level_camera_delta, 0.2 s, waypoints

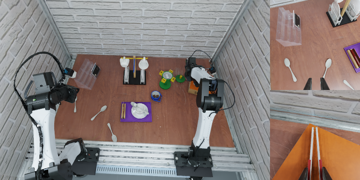R 459 852 612, 74 65 16, 18 3 -98, 22. L -299 644 414, 23 70 67, 94 1 -33, 14. Camera 932, -1 84 54, 100 1 0

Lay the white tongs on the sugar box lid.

R500513496499499501496 L500500500501499501501
